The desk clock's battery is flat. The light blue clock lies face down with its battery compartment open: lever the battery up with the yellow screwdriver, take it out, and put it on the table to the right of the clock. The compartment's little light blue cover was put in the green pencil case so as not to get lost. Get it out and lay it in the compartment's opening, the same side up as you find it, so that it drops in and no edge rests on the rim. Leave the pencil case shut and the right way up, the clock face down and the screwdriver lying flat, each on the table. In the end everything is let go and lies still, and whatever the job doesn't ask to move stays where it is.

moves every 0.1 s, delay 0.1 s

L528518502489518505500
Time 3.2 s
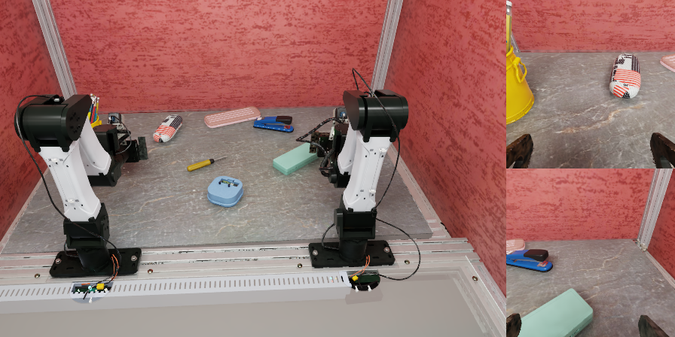C537 R560653495502512599600503498095 L406659490495526597600498505095

L556536503478536510500
L571534503477546512500
L576526500480549511500
L573521489484549508492
L571519483486548505492
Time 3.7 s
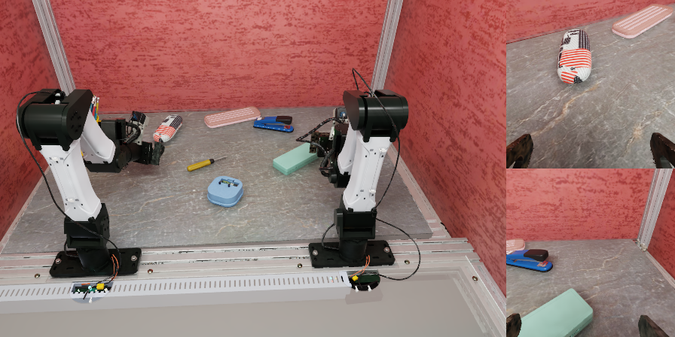C537 R560653495502512599600503498095 L425666493531545584592506462092

L569518477489548502475
L567515473491548500479
L559512476494543498468
L551508480496537496478
L534503486498525496489
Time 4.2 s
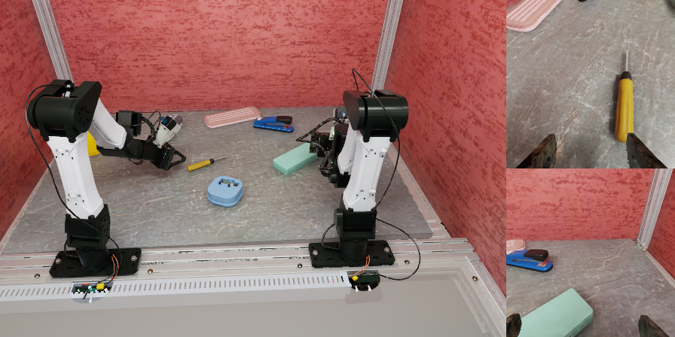C537 R560653495502512599600503498095 L447672487566553553562501421046

L521500489498516497500
L512497492499510497500
L509496495500507498500
L507497497500505498500
L507497497500504498500
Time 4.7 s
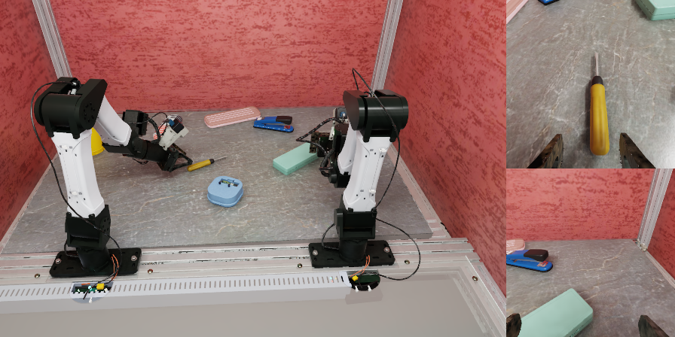C537 R560653495502512599600503498095 L451672485572553544553499415046

L506497498500504498500
L504498499
hold
hold
hold
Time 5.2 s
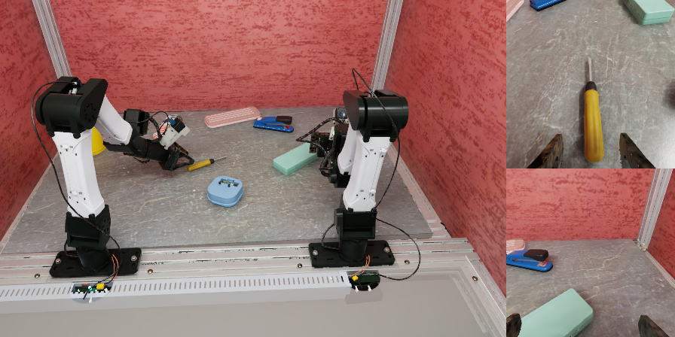C537 R560653495502512599600503498095 L452672484575551542549499413046

hold
hold
L504503509502496500500
L509505519504492500500
L513509518504493500500
L513509515504494500500
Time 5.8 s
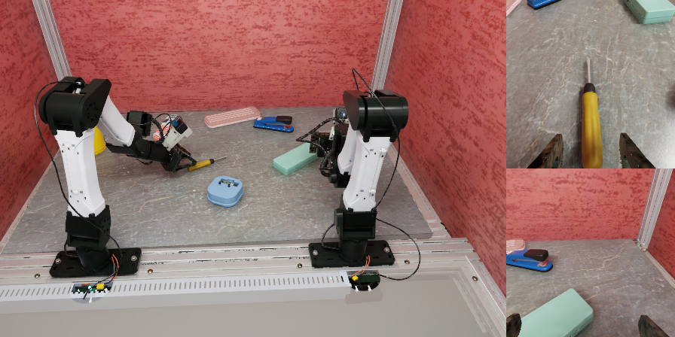C537 R560653495502512599600503498095 L456675485575551542550498413046

L506507511503496500500
L502508507502497500500
L499510505501497500500
L498512503500497500500
L498508502
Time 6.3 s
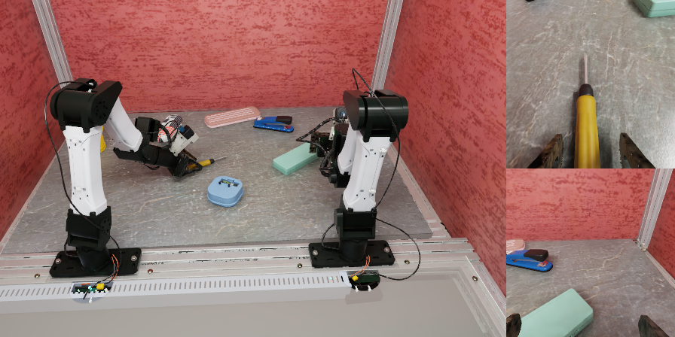C537 R560653495502512599600503498095 L458680486575552542550498414046

L498503502
L498500502
L498500502
L498501501
L498501501
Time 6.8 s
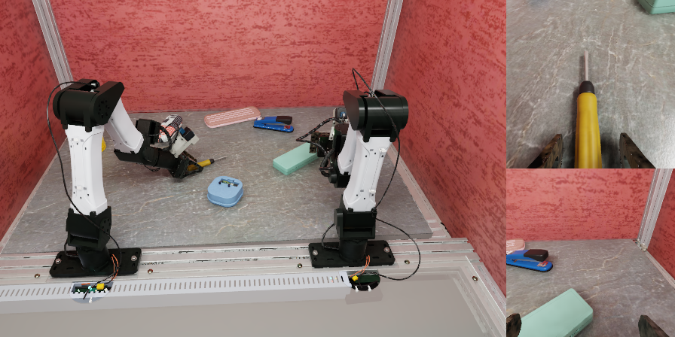C537 R560653495502512599600503498095 L458680487575551542550498414046

L498502501
L498502500
hold
L499501500500500501460
L500500500500500501460
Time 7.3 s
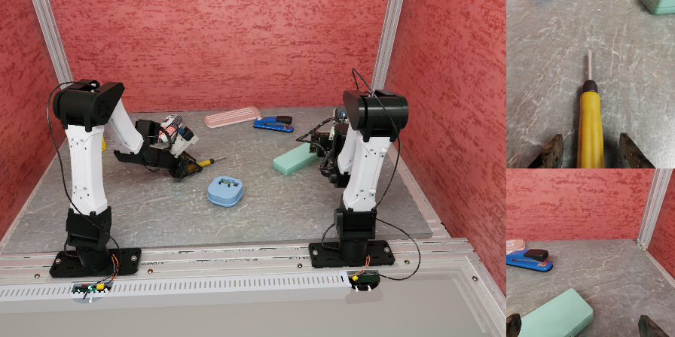C537 R560653495502512599600503498095 L457681487574551544552498415025

L500500500500500500475
L500500499500500500482
L500500499500500500482
L500500499500500500482
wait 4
R463512500491484496488 L500490500499501501490
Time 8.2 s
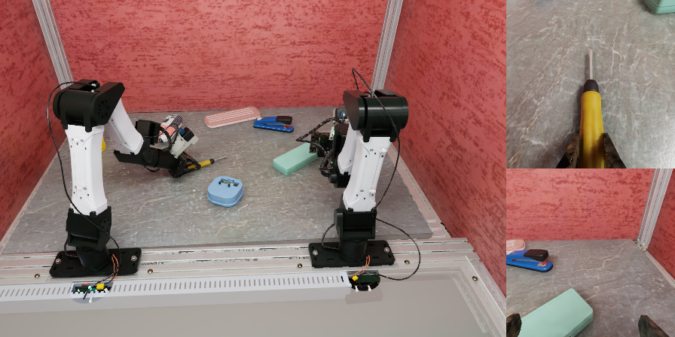C537 R560653495502512599600503498095 L457681487574551544552499415019

R425525500482469493488 L500480500497501501490
R400523494481458490481 L499472497496501502490
R395517486483456490487 L499464496496501503490
R404515471484457490481 L497464500500505509490
R408513461484458490487 L496470502502509516490
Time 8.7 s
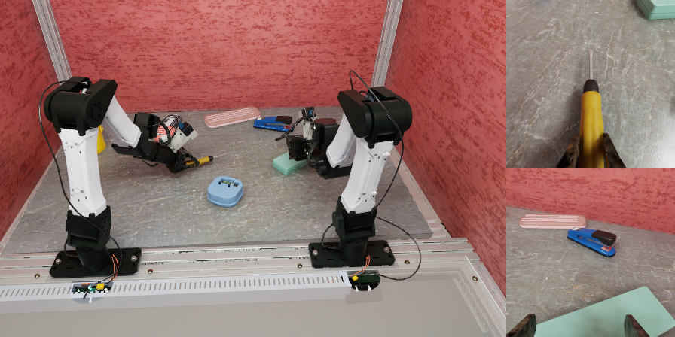C537 R526659492460531586591499542065 L457673485572556541552496415019

R414508449485458490481 L495483502500514521490
R418504440487458490487 L494495498497517524490
R427499430488458491481 L493495491495520524490
R433496424489458491487 L492496485493522524490
R445492441494467495488 L489494477491525524490
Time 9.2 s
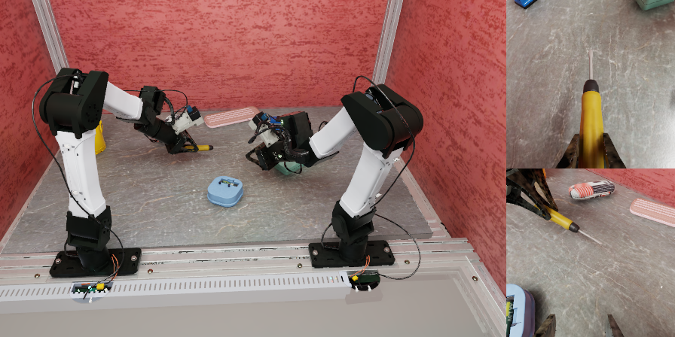C537 R489659467424548544551501586032 L456664489562573529532510406019

R454490459500476499494 L488490471491526523490
R472506480500487500500 L486484464490529521490
R482522492499494498500 L485480459489530520490
R490518499 L482475453487531518490
R493505500 L481471449486532517490
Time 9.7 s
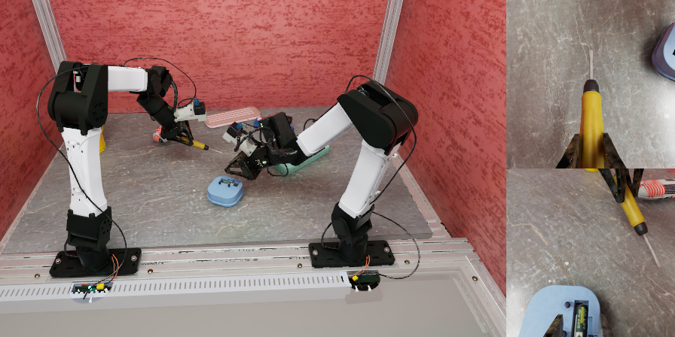C537 R481665459421553530537504593028 L453654483548587507497510401019

R495494501504499503500 L481469450487531516490
R496493501503499502500 L482467453488529514490
R497495500503499502500 L489477464492521513490
R498497499 L496487474495513512490
R498498500 L507502475496509511490
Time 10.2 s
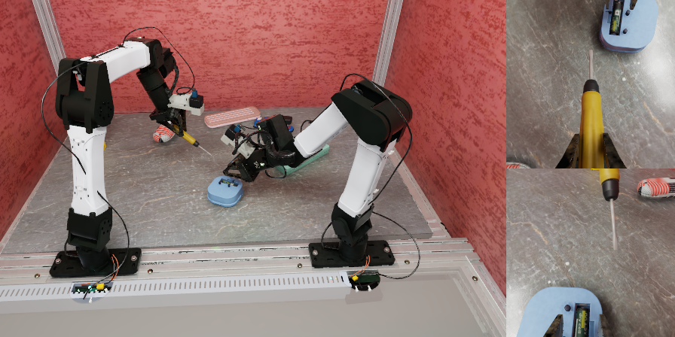C537 R479663460419550531537502593028 L451644474534594494469505405019

L515510475496506510490
L510509480496504507490
L502505487496500504490
R501502499 L495499495498498502490
R501502499 L493498497498497501490
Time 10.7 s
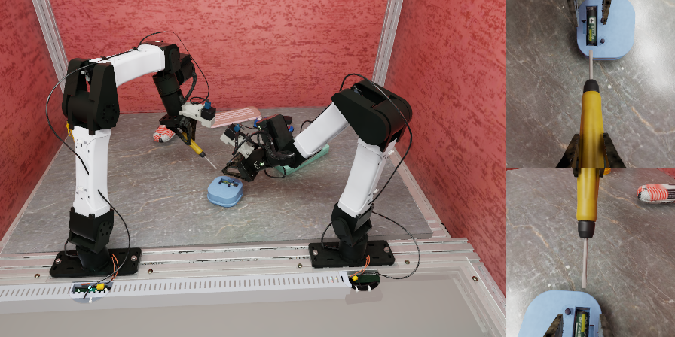C537 R479663459419550531536501593028 L456647469527596491462501407019

L493497496497498501490
L494497495497498501490
L494497495497498501490
L496496495
L498496496
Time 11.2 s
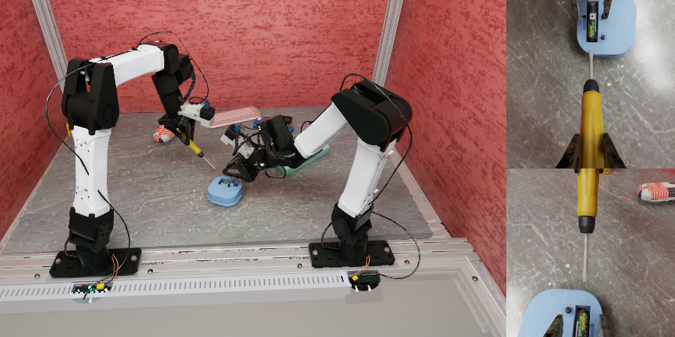C537 R479663459419550531536501593028 L455647469526596489464499407019

L499497497
L500497499
L501497501
L501497501
L501497502
L501497501
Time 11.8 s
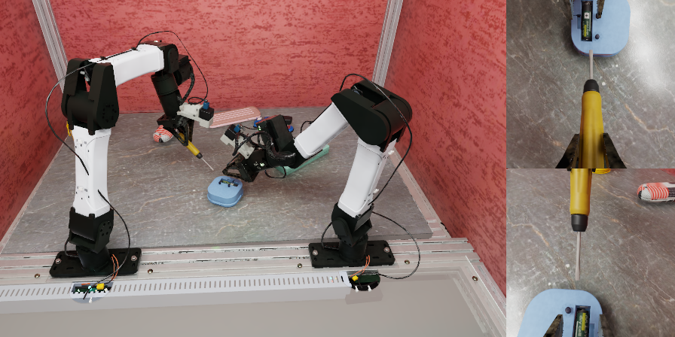C537 R479663459419550531536501593028 L454647468526596488464498407019

L501498501
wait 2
R499505501499501500500 L502501500
R499510501499502500500 L503504501501501500490
R499514502 L504506501
R499516502499503500500 L505508501
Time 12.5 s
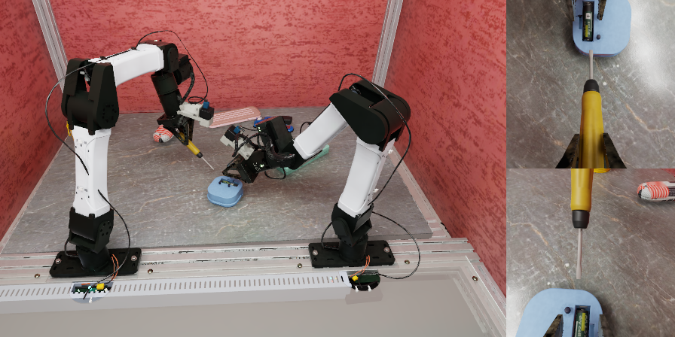C537 R479666459420551531537501593028 L455647468526596488465498406019

R498514503500504501500 L505511501501502501490
R497511503500504502500 L505513501
R498509504501504502500 L505514500
R498506504501503502500 L506516499500503502490
R498504504500503502500 L507517499499503502490
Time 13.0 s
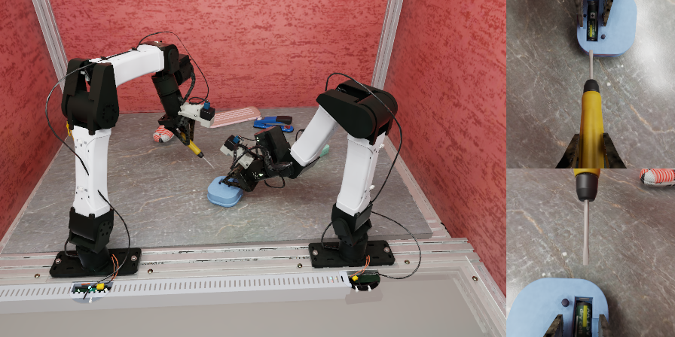C537 R480672459421552533539500592028 L455648469526596490464500407019

R498503503 L507517499499503502490
R501510501498502500500 L506518500499503502490
R505516497496502497500 L506521499499503503490
R512528492491502493500 L505520499499502503490
R519540486487503488500 L504518499498502503490
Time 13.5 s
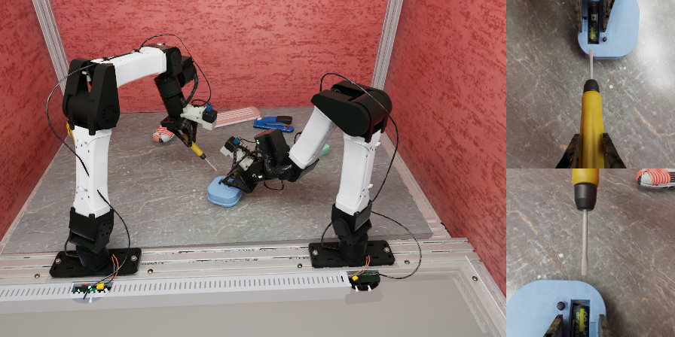C537 R479672460421550535540500592028 L457650469525596491462501407019

R526551480483503483500 L503516500498501502490
R533562474479504479500 L502515500498501502490
R541572468476504474500 L502515500498501502490
R549581462473504471500 L502515499498501502490
R548581462474504471500 L502514499498501502490
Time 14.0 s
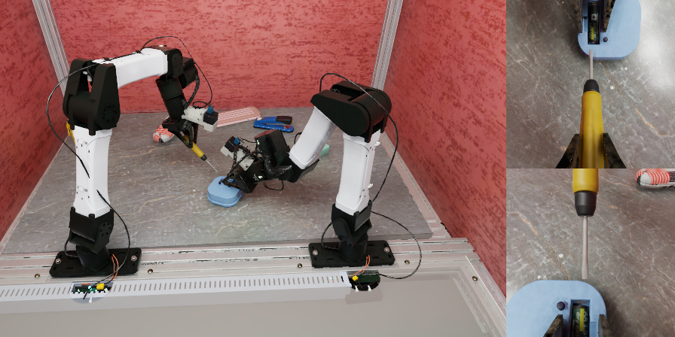C537 R479672460421550535540501591028 L457651469525596491462501407019

R548580462474504471500 L502511499
R547578463474504471500 L501506500
R547578463474504471500
R547579463474504471500
R548579463474504471500
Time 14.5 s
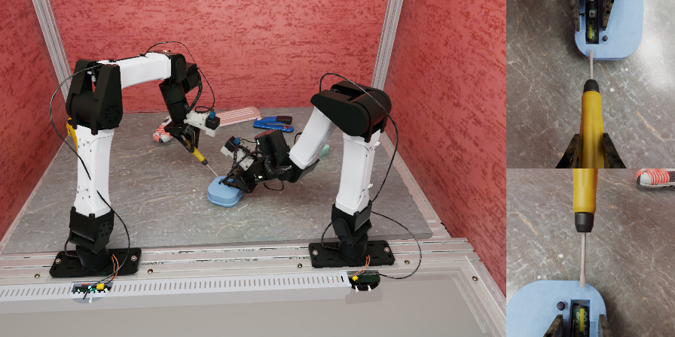C537 R479672460421550535541501591028 L458654469524597489461499408019

R548579463474504471500
R547579463474504471500
R547579463474504471500 L501501499
R547579463474504471500 L503503498
R548579463474504471500 L504505498500501500490
R548579463474504471500 L505505498
R548579463474504471500 L505505499
R547579463474504471500 L505505499500501500490
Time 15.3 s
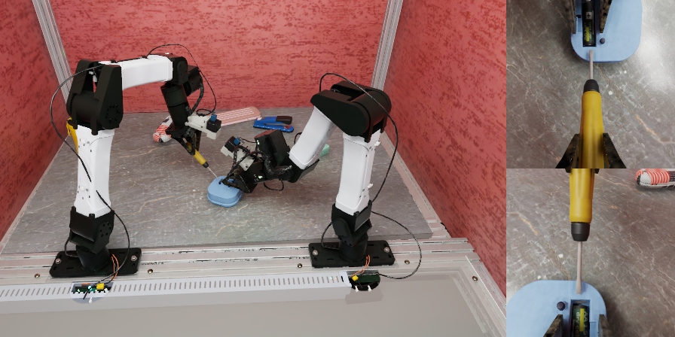C537 R479672460421550535541501591028 L459656468523597488461498408019

R547579463474504471500 L504503500
R547579463474504471500 L503503500
R548579463474504471500 L502503500
R548579463474504471500 L501502500
R548579463474504471500 L500502500
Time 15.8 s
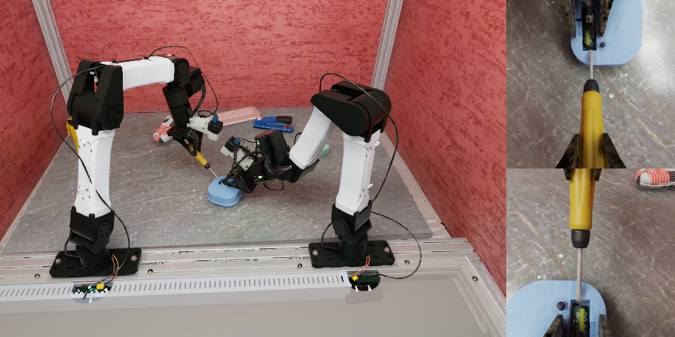C537 R479672460421550535541501591028 L460656468523597488460499408019

R547579463474504471500
R547579463474504471500
R547579463474504471500
R548579463474504471500 L502503500
R548579463474504471500 L503504500
R548579463474504471500 L504505499
R547579463474504471500 L504505499500501500490
R547579463474504471500 L504503499
R547579463474504471500 L506502499500501498490
R548579463474504471500 L508501497499501497490
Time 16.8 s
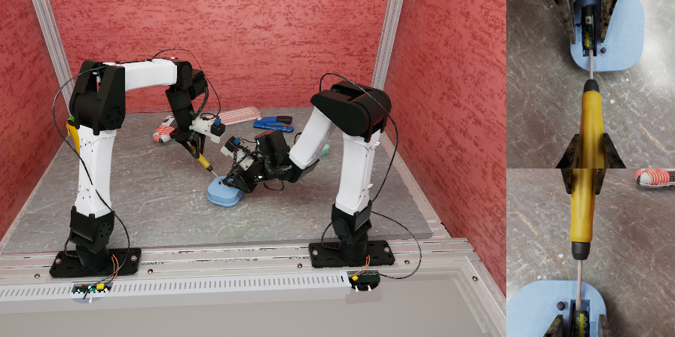C537 R479672460421550535541501591028 L461658467523596488459498409019

R548579463474504471500 L512500495498501495490
R548579463474504471500 L512500496498501495490
R547578463474504471500 L511500496498501495490
R547578463474504471500 L511500496498501495490
R547579463474504471500 L511500496498501495490
R548579463474504471500 L511500496498501495490
R548579463474504471500 L511500496498501495490
R548579463474504471500 L511500496498501495490
R547579463474504471500 L511500496498501495490
R547579463474504471500 L513499494498501494490
R547579463474504471500 L515498493497501493490
R548579463474504471500 L517497491496501492490
R548579463474504471500 L519497490496502491490
R548579463474504471500 L519497490496502491490
R547579463474504471500 L519497491496502491490
R547579463474504471500 L518497491496502491490
R547579463474504471500 L518497491496502491490
R548579463474504471500 L518497491496502491490
R548579463474504471500 L519497491496502491490
R548579463474504471500 L518496491496502491490
R547579463474504471500 L518497491496502491490
R547579463474504471500 L518493490496502491490
R547579463474504471500 L518489490495502491490
R548579463474504471500 L518487490495502491490
R548579463474504471500 L519485491496502491490
R548579463474504471500 L518483491496502491490
R547578463474504471500 L518481490496502491490
R547579463474504471500 L518480490497502491490
R547579463474504471500 L518479490497502491490
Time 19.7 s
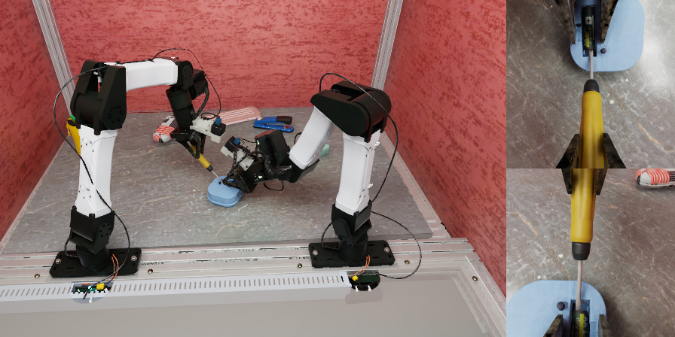C537 R479672460421550535541501591028 L461657467523596487460497409019

R548579463474504471500 L519480491497502490490
R548579463474504471500 L519480492498502490490
R548579463474504471500 L519481492498502490490
R547579463474504471500 L519482492498502490490
R547579463474504471500 L519482492498502490490
R547579463474504471500 L519482492498502490490
R548579463474504471500 L519482492498502490490
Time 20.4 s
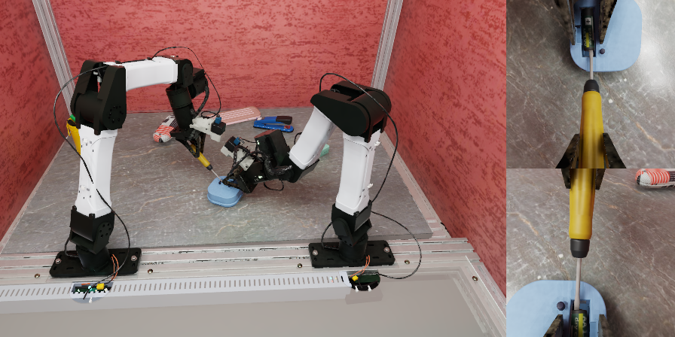C537 R479672460421550535541501591028 L461656467523596487460497409019

R548579463474504471500 L519484493498502490490
R548579463474504471500 L518485493498502490490
R547579463474504471500 L518485493498502490490
R547579463474504471500 L518486493498502490490
R547579463474504471500 L519485493498502490490
R548579463474504471500 L519483494498502490490
R548579463474504471500 L519482494498502490490
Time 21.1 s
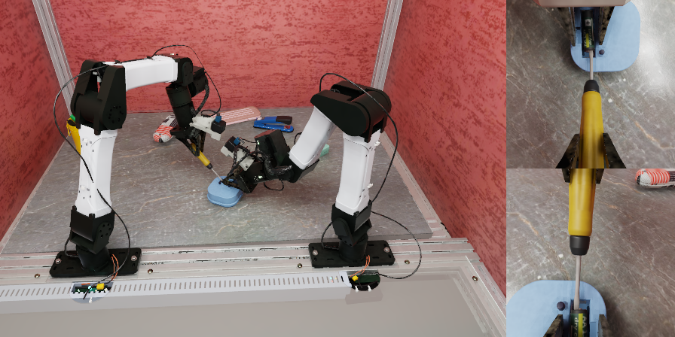C537 R479672460421550535541501591028 L462655467523596487460497409019

R548579463474504471500 L519482495498502490490
R547579463474504471500 L518485494497502491490
R547579463474504471500 L517488493497502491490
R547579463474504471500 L516491493497501491490
R548579463474504471500 L515493493496501492490
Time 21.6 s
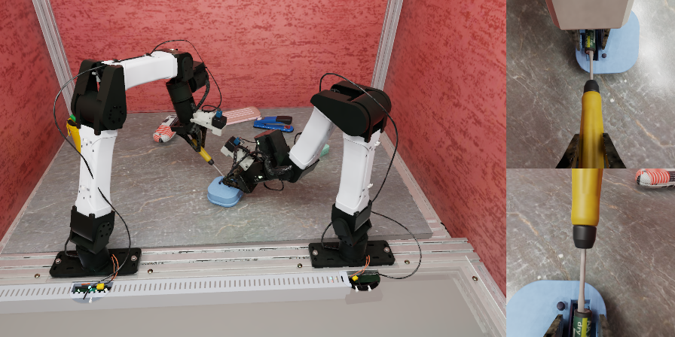C537 R479672460421550535541501591028 L463652467525596488459499409019

R548579463474504471500 L515494493496501492490
R548579463474504471500 L515493493496501492490
R547579463474504471500 L514494493496501492490
R547578463474504471500 L514494493496501492490
R547579463474504471494 L514495493496501492490
R548579463474504471494 L514495493496501492490
R548579463474504470488 L514495493496501492490
R549579464474504470488 L514495493497501492490
